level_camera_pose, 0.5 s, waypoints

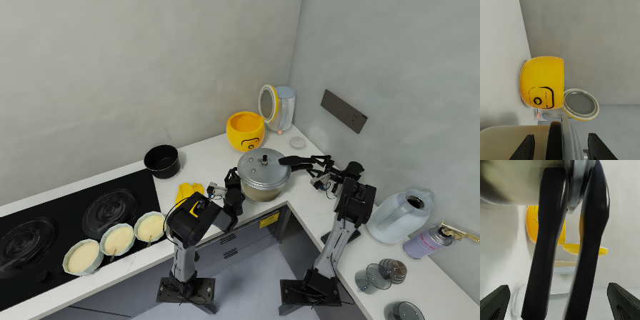R 324 756 626, -81 0 59, 0 -100 0, 92. L -54 744 560, -12 1 99, -1 -100 0, 50. Camera 893, -2 75 66, 100 2 0
R581689407419500559500400500092 L486686390488501599499400500050

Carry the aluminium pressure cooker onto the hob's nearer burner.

R581689407419500558501400502049 L487688390489502599500400502006
